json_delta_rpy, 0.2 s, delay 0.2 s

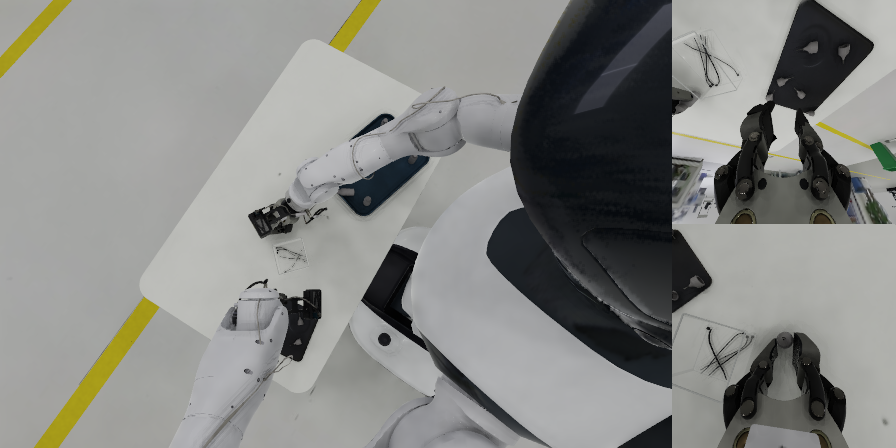R 462 111 29, 29 67 -68, 90 -43 -3, 21. L 308 278 119, 5 4 -100, -57 82 0, 25. Camera 212 137 972, 10 -15 -98, -84 -54 0

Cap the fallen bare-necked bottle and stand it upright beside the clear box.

{"right": {"position": {"x": 0.4, "y": 0.2, "z": 0.5}, "grip": 0.27}, "left": {"position": {"x": -0.5, "y": 0.2, "z": -0.5}, "rotation": {"roll": 0.1, "pitch": 0.2, "yaw": 0.0}, "grip": 0.22}}
